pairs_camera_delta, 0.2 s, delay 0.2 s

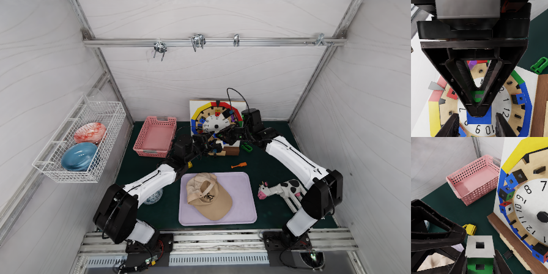R 64 -14 784, -76 -1 65, 58 -46 67, 26. L 37 -2 776, 70 -47 54, 30 88 38, 35. Camera 881, 0 -64 -77

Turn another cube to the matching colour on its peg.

R: rotation rx=+0.0 ry=+0.1 rz=+0.0 grip=-10 | L: position x=+8 y=-6 z=+8 rotation rx=-0.3 ry=-0.3 rz=-0.2 grip=-1
